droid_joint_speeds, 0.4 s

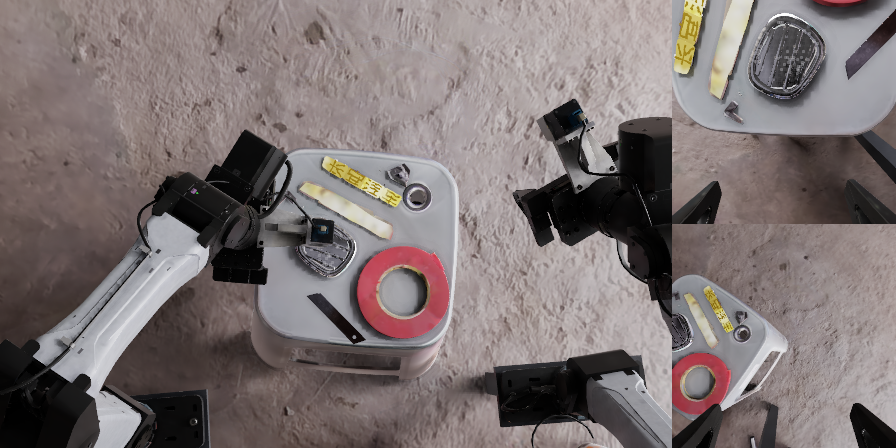R joints 5 61 65 -62 -11 -17, 256 -255 233, 50 23 -84, 43 -91 0, 94. L joints -37 92 68 -57 5 62, 242 112 108, 7 -15 -99, -98 16 -9, 90. Camera 60 21 1065, 19 -2 -98, -8 -100 0

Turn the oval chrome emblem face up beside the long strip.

[0.00, 0.00, 0.00, 0.00, 0.00, 0.00, 0.00, 0.45, -0.55, -0.16, -0.06, 0.12, -0.60, 0.03]
